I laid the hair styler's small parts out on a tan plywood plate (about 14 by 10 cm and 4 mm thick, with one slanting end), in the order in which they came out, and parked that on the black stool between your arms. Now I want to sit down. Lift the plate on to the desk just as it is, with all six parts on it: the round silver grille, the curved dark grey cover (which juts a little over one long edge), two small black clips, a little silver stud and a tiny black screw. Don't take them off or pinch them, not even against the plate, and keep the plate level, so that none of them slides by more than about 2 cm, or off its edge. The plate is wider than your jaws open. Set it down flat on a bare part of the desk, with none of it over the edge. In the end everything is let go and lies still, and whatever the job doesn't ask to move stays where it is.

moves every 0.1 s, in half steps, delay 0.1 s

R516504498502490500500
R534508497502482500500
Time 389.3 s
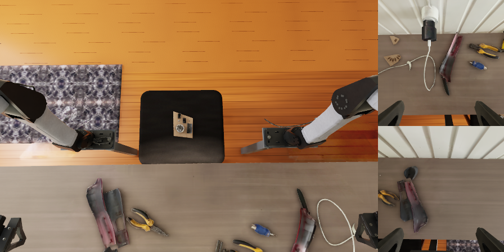C579 R393636207502588453400500496092 L614636209500588453400500500092

R560516496504468500500
R582524496506456500500
R590528498506450500500
R592530500506448500500
R594530504506446500500
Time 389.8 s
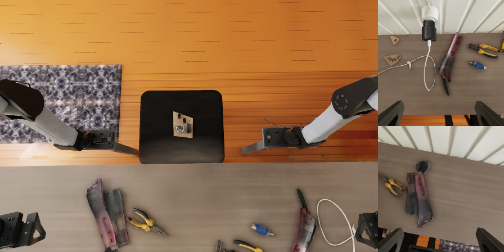C579 R406640207511590459404499473092 L614636209500588453400500500092

R596530506504444498500
R570520504502460498500
R570522508502460496500
R576524510502458496500
R566522510502464496500
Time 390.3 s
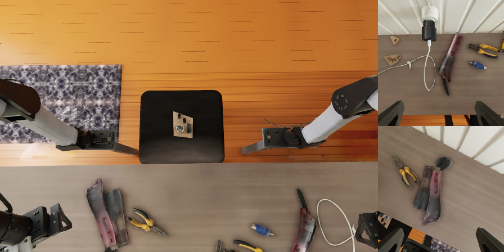C579 R419645209519592466415498448092 L614636209500588453400500500092

R572524514504460496500
R576528516504458498500
R568524516504462496500
R569528522504460496500
R571530524504458496500
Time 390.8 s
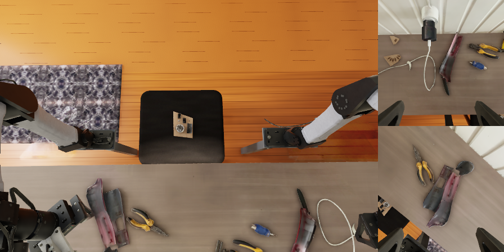C579 R430650211524593473428499431092 L614636209500588453400500500092

R565526524502464496500
R569530528504460498500
R571532530504460498500
R563528528504464498500
R565534532504462498500
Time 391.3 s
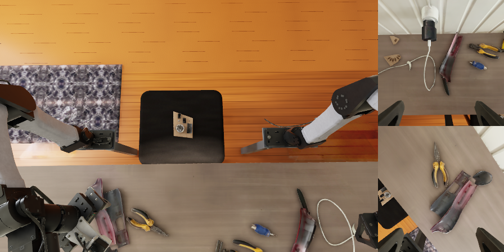C579 R443656217527594481447499415092 L614636209500588453400500500092

R565536536504460498500
R559532534504464498500
R563534540504462498500
R565536542504460498500
R559534542504464498500
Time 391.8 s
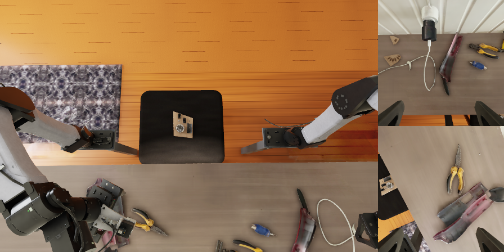C579 R453662223528595488466498406092 L614636209500588453400500500092

R561538544506462498500
R561540548504460498500
R557538547504462498500
R557540551506462500500
R559542554506462500500
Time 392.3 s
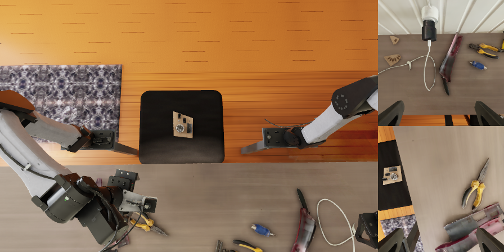C579 R462670230528596495488499401092 L614636209500588453400500500092

R555540551506464500500
R553544557504462500500
R551546559504462500500
R549542559504464500500
R548546561504462502500
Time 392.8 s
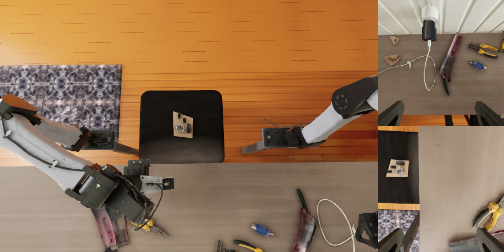C579 R472678240525597502511499401092 L614636209500588453400500500092

R546548563504462502500
R542548561504464502500
R540550565504464502500
R540550567502464502500
R538550567502464502500
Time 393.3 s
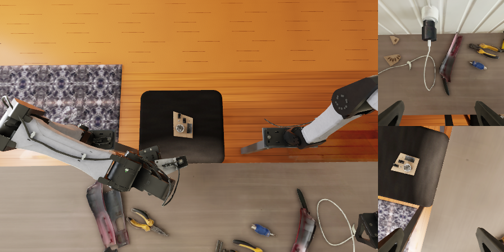C579 R480687251522597507532500405092 L614636209500588453400500500092

R536552569502462504500
R532554569502464504500
R530554571500464504500
R528556573500464504500
R524552567500466504500
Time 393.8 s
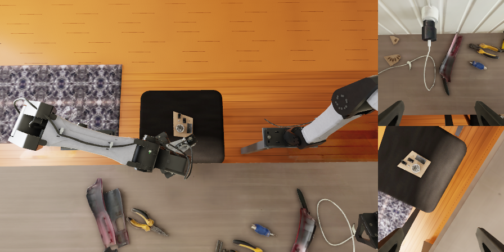C579 R488696265518598512553500415092 L614636209500588453400500500092

R519548556500470504500
R513540546500476504500
R507530534500482502500
R505526530500484502500
R501524526500486504500
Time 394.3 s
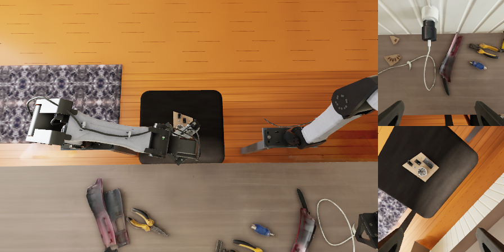C579 R492702273516598514564500423092 L614636209500588453400500500092

R499526526500486506500
R497524524500488506500
R497520522500488504500
R499518520498488504500
R499518520498488504500
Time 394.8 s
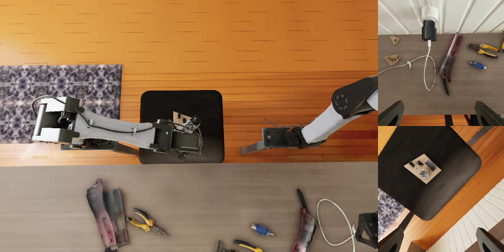C579 R493705277515598514568500427092 L614636209500588453400500500092

R497520520500490506500
R496514514500492504500
R496510508500494504500
R496506506500494504500
R494508506500494504500
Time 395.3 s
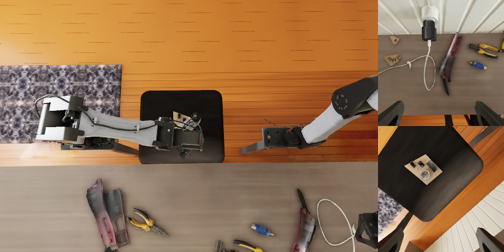C579 R493707278514598514570500429092 L614636209500588453400500500092

R494508506500494504500
R494508506500496504500
R494506506
R496504506
R498502504
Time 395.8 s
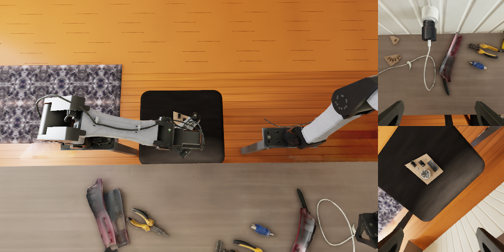C579 R493707279513598514571501430092 L614636209500588453400500500092

hold
hold
hold
hold
R504518500498490502470
R508538500496482504470
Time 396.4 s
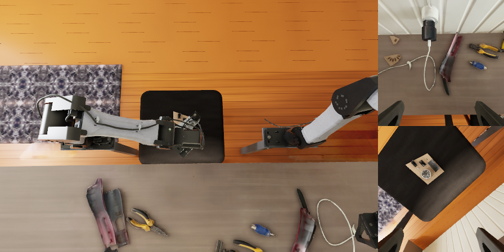C579 R493708279512598514572501431078 L614636209500588453400500500092

R514564498492468506484
R522574499488460504500
R528556497490464500500
R530556497490462496500
R532560495488460496500
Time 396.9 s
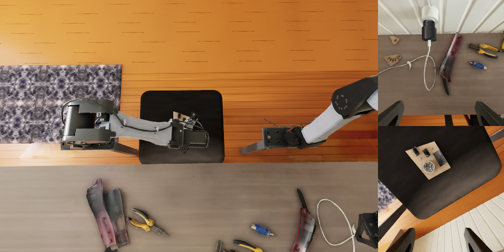C579 R493723279502599512584505446062 L614636209500588453400500500092

R528554495490464496500
R526562497488462498500
R528566499486460498500
R530556499488464498500
R526564503488462498500
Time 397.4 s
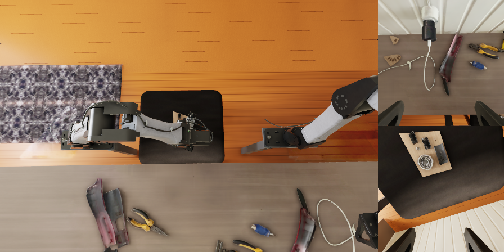C579 R496737280498600505595504468062 L614636209500588453400500500092

R526566505488460498500
R524560505490464496500
R524566509492462496500
R524568509496460496500
R528564509498464494500
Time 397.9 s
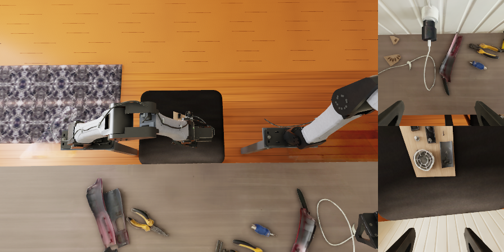C579 R498751282496600500599504490062 L614636209500588453400500500092

R524570511498462496500
R522568513500460496500
R524566513500462496500
R518558508500466496500
R516548506500470498500
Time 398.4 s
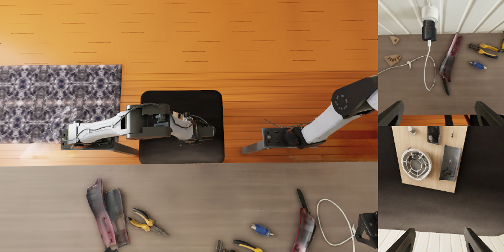C579 R501765284497600500599503513062 L614636209500588453400500500092

R514538504500476498500
R514530504500480498500
R508524504500484498500
R504522502500486500500
R502522502500488500500
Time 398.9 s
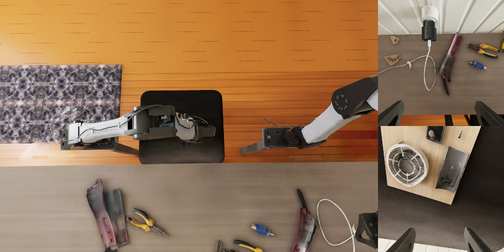C579 R503771285499600500597501525062 L614636209500588453400500500092

R502522500500488502500
R502522500500490502500
R502520500500490502500
R498512500500494502500
R496508500
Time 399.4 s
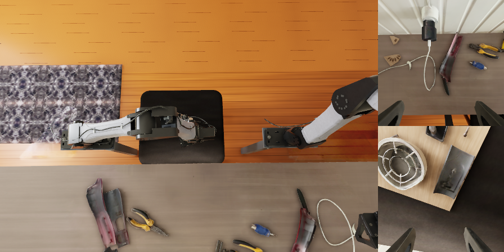C579 R504775285499600500595501531062 L614636209500588453400500500092

R498504500
R498504500
R498504500
R496504500
R496504500
R494504500
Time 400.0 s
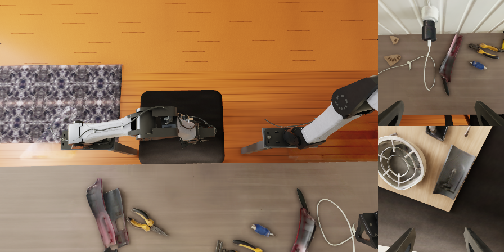C579 R504775285499600500595501532062 L614636209500588453400500500092

R496502500
hold
hold
hold
R496500500
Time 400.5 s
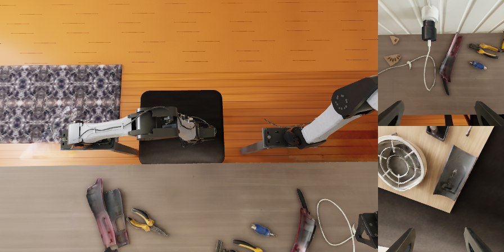C579 R504775285499600500595501532062 L614636209500588453400500500092

R496500500
R494510500500500500500
R492518502502500498500
R492518502
R496520502
R498520504
R498516504
R500514504
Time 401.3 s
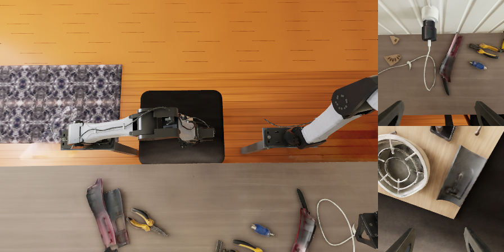C579 R502778285497600499595503532062 L614636209500588453400500500092

R506512506
R510512508502500494490
R508512508502500494490
R510508508502500494488
R512504506502502494493
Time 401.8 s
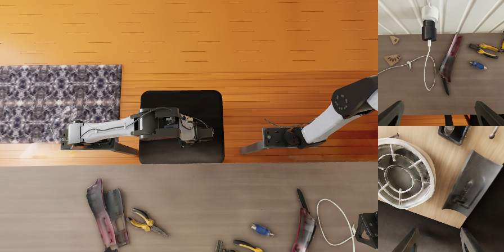C579 R501780285497600499595503532049 L614636209500588453400500500092

R512504504502502494493
R510504504
R510504504
R510504504
R510504504
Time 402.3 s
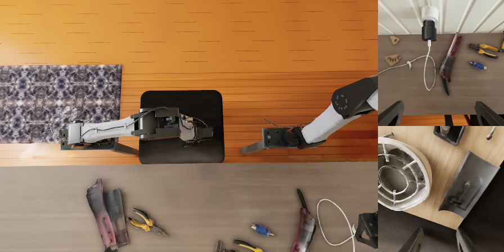C579 R502781286498600499595502532043 L614636209500588453400500500092

R508502504
R508500504
R506500504
hold
hold
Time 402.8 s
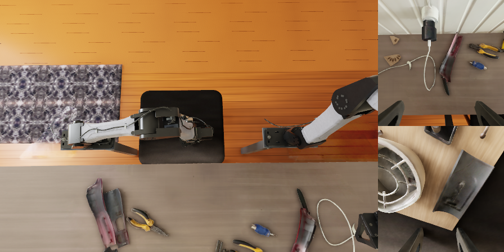C579 R503781286500600500595500533043 L614636209500588453400500500092

hold
hold
R496500512
R495500522
R493500534
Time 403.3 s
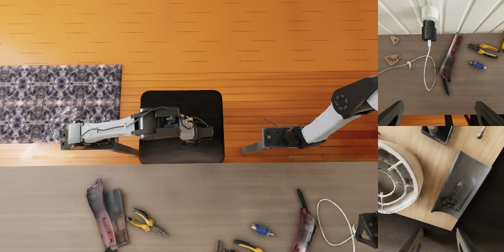C579 R503781287500600500595500532043 L614636209500588453400500500092

R493500540502502502500
R489500558
R484500572502506502500
R485500558502506502500
R480500562502508502500
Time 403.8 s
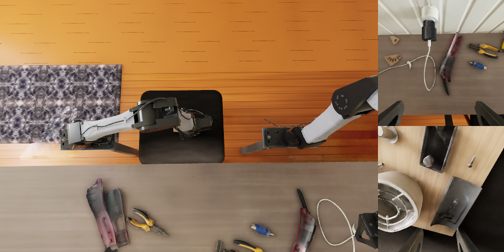C579 R501781299501600500594499533043 L614636209500588453400500500092

R476500563502510502500
R472500573502510502500
R474500565502508502500
R470500567502508502500
R468500565500510502500
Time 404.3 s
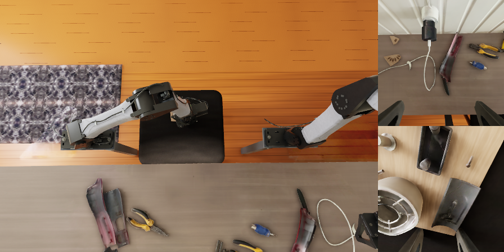C579 R497781312501600500595499531043 L614636209500588453400500500092

R464500571500510502500
R466502559500508502500
R467502557500508502500
R467502553500510502500
R473500537502510502500
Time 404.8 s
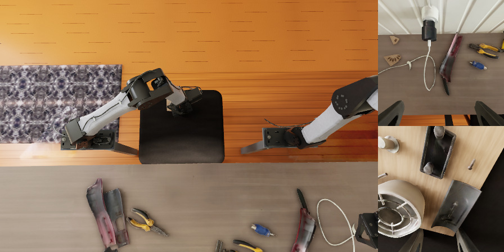C579 R492781325501600500596499528043 L614636209500588453400500500092

R477500527502506502500
R488502510502506502500
R494502498
R500502488500504502509
R504502482500502502509
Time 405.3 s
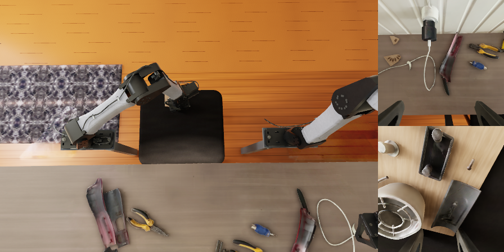C579 R489781329501600500597499526046 L614636209500588453400500500092

R511498472500502502505
R515496464
R517482460
R519470462
R511444480
